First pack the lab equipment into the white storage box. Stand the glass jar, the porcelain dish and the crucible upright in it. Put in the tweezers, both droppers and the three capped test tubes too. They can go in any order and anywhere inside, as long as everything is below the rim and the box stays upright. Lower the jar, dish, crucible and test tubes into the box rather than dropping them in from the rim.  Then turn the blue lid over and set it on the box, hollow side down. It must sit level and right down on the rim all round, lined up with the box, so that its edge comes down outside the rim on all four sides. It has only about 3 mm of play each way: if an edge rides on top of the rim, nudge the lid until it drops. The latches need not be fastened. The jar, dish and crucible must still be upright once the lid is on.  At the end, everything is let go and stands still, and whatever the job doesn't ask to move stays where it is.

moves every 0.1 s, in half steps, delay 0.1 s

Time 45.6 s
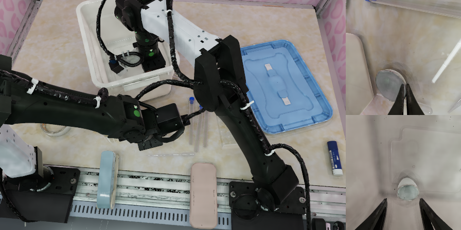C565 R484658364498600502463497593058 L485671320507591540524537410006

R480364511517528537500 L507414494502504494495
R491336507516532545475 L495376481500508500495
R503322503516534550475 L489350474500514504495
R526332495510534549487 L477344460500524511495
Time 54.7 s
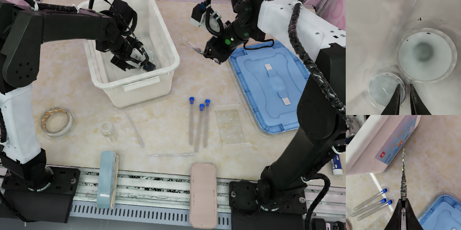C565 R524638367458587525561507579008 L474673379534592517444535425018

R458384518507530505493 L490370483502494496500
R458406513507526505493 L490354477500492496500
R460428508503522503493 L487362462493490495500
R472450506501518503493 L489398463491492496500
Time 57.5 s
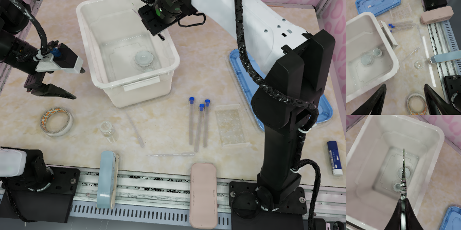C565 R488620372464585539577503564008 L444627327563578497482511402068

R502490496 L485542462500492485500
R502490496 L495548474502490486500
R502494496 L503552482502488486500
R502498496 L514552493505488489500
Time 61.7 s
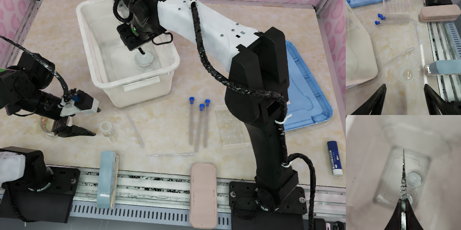C565 R472638374468586539581503559008 L451656317571570497492503400068

R449590531503510497493 L538554518506494500500
R451592530503510497493 L526546511503496503500
R453594526505510498493 L517538507500496504500
R455594527505510498493 L508524507503498503500
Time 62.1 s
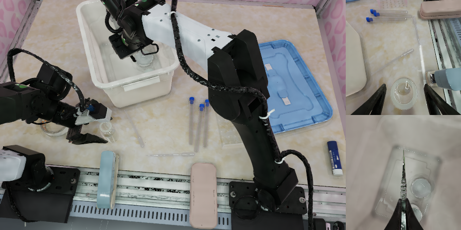C565 R465648376470587539582503557008 L456663315571570494491500400068

R457594526507508499493 L503518508502498505500
R465596522505506498493 L501512509505498504500
R475596518505506498493 L501512509505500504500
R488584513503504497493 L500512511505498504500
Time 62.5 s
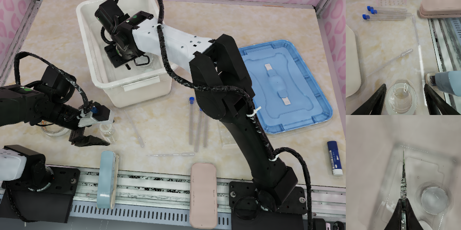C565 R460660377470587540583503556008 L457665314571570493492498400068

R498580506500504494493 L500510511505498504500
R505574498497504490493 L500510511505500504500
R510574496496504488493 L499510513507500505500
R511568494496502488514 L500510511507500505500
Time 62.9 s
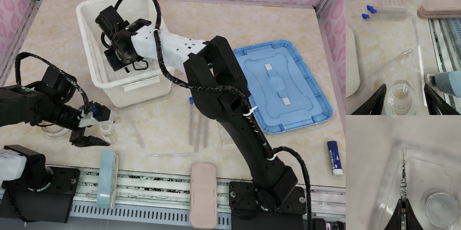C565 R459664378469586541583504555008 L457665314571570492492498400068

R510562496497502490514 L500508511507500503500
R507542499499502491512 L500506506504500502460
R504526500502502494500 L498504504502500501460
R514498493500502494500 L499502502500500500460
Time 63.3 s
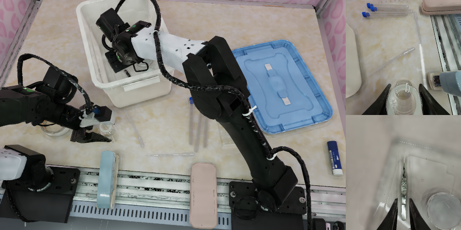C565 R459666378470586540583503555021 L457666315570571494492500400044

R522470483499504493500 L497502501500500500460
R525462482499504493500 L497502501500500500460
R536438476499506493500 L499498502502500501460
R543428470499510491500 L500496500
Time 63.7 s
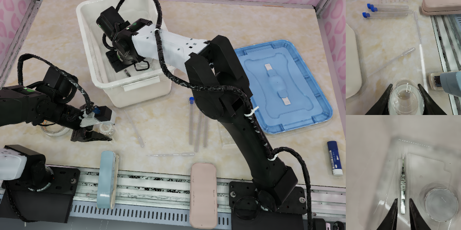C565 R461661376471587540584503555021 L457666315570571494492500400044

R553428461496512490500 L501494503504500500490
R543454468496510490500 L498494504
R558450459495516487500 L500460504
R575442448493522486500 L501426503505498498490
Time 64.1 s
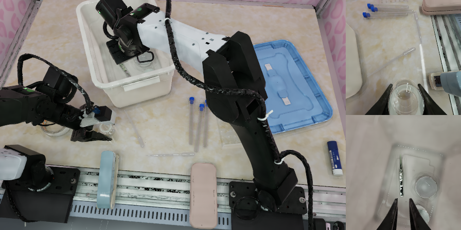C565 R466648373472587541586504551021 L457666315570572495492501400044

R590426439495526487500 L500388494496492498490
R589406441499528493500 L500366485487486501490
R585408444502528494500 L496366477476474505490
R583422445502528494500 L495372474469464507490
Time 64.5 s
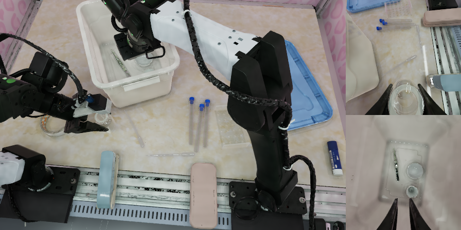C565 R477632364476587543591505541021 L458647317570571501497504400044

R576452447499524491500 L497388486474462507490
R569472453497522490500 L501400498479462504490
R562482458497520490500 L503412510484464502490
R556488462499518491500 L508414523493466497490
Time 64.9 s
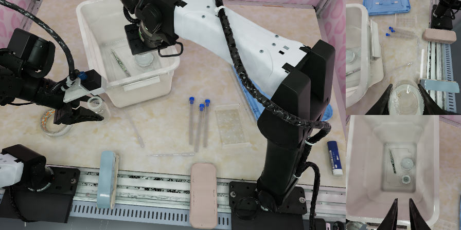C565 R486622357479587546594506532021 L458631317568573506513496401044

R554488464501518492500 L512412535500466496490
R551488465501518492500 L517410544505468493490
R543492474501516492500 L515424536507474494490
R546496471503516493500 L515428547510472491490
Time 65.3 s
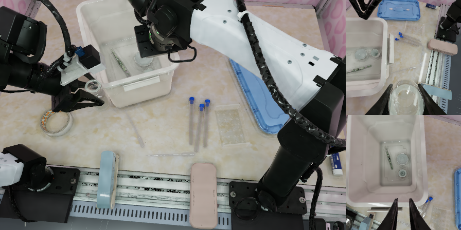C565 R492617351481586547596507526021 L461621322567573516527496404044

R550500467503518493500 L516428561513470490490
R548502466501518492500 L517428565515472489490
R548500468504520495500 L518430578518472488490
R548508466505522498500 L517436587520470489490
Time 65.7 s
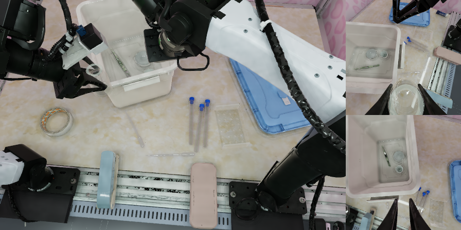C565 R497614346483585549598508520021 L462616329564573525539497408044

R552528458503524497500 L517448596518466488490
R546534461505526498500 L516452604518464488490
R538544464505526498500 L516462604518464488490
R535554467505526498500 L515464606520464489490
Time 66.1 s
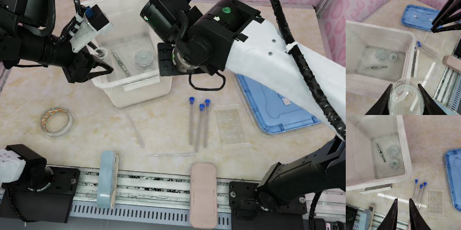C565 R505618336486586550599509511021 L464617341559574533552498414044

R532562470503524497500 L513470605520464489490
R529564471503524497500 L511472606520464489490
R525566476505522498500 L511472606520464489490
R522570479505520498500 L511474606520464489490
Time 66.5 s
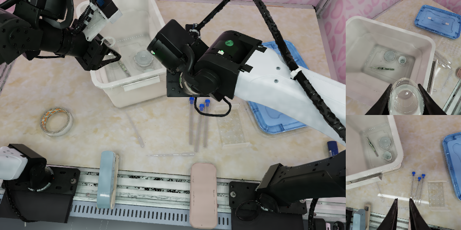C565 R509628329490587549600509503021 L465622353552575542564499423044

R518578488503518497500 L511472606521464487490
R512584496504516495500 L511468606521464487490
R507562505506512496500 L508456585521472485490
R504560510507506494500 L508456581523474486490
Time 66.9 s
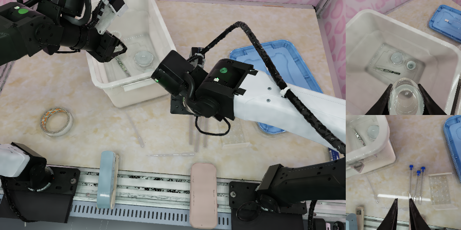C565 R512639325493588548600509497021 L466627362545576548573499432044

R503556519505504493500 L507456574522476488490
R508562518504502491500 L509462573520478489490
R508554516503502488500 L509460562518482488490
R514550512502502486500 L507460551517486490490
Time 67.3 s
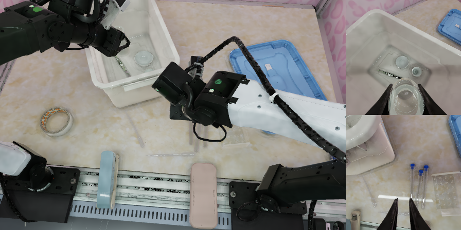C565 R511646326492587548599511496021 L467631369540575552579500439044

R518544509500502485500 L507460542517488490490
R523544507500502483500 L508462538515490491490
R526544506499502482500 L509466536514492493490
R526542506499502480500 L508468533512494492490
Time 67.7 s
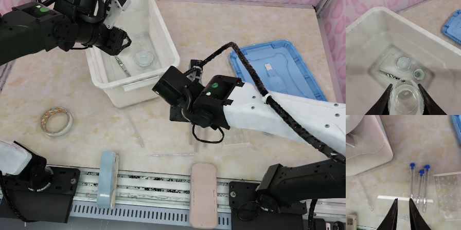C565 R511649326493587548599510496021 L467633371538576553581500442044

R526540506499502480500 L509466532514494493490
R526540504499502480500 L511464532514494493490
R528538505499502480500 L511464532514494493490
R528534505499502480500 L509462532514494493490
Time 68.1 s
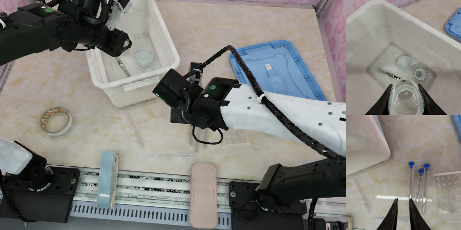C565 R512652326495588547600509495021 L467635372537577552582500443044

R526528506500502483500 L509456530516496492490
R524526505500502483500 L509450530517496490490
R524526505500500483500 L509448530517496490490
R524524505500500483500 L510450528517496490490
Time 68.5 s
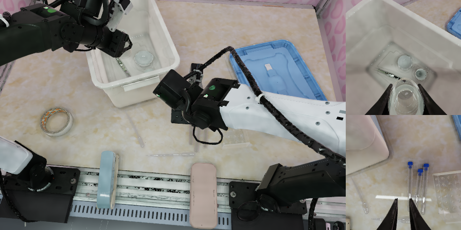C565 R512652326495588547600508495021 L467636372536578551582500443044

R522524505500500483500 L510450528517496490490
R520520504500502485500 L509454525515496491490
R514512503502502490500 L506466517511498494490
R508504501 L501478509508498497490
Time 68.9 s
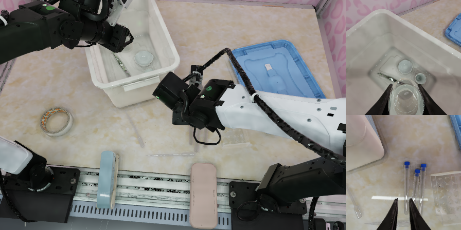C565 R514655327501588547600502495021 L468631375538573556583500444044

R504500500 L499490502
L496496498
L497496497
L498496495
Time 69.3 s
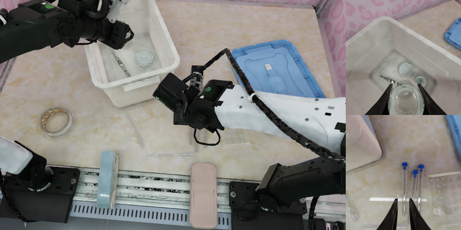C565 R515655327502588548600501494021 L468630376538572558583500444044

L498496495
L500498496
L500502496
L499506497
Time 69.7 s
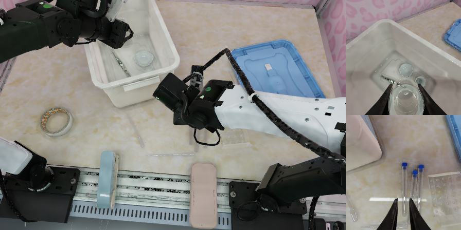C565 R515655327502588548600501494021 L468629376538571558583501445044

L499508497
L499508497
R491506518502498505500 L501510520501492498490
R481512536506496511500 L500514543504482495490
R480530550508496512500 L504530564504476495490
R480544554508494512500 L505550578503472497490
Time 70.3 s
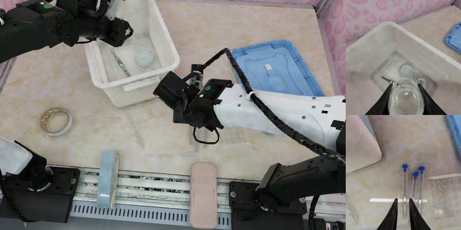C565 R515657330502587549600502493021 L468629379537570562586500449044

R485556548505494509500 L505560582501470498490
R485558542503494508500 L507552583503470497490
R489552532501494507500 L508540585506470496490
R490548524500494506500 L509540584509470495490
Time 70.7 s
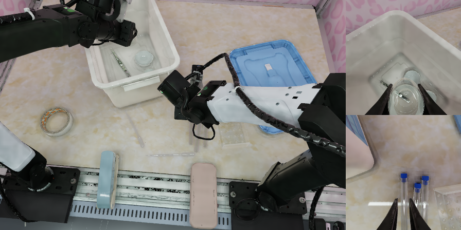C565 R516667336503587549600501492021 L469641388527571564592500461044

R492538514498496504500 L509548579509470495490
R494530509497496503500 L507556574506472496490
R494520504497496503500 L510564567506476496490
R496512500497496503500 L512566561506478496490
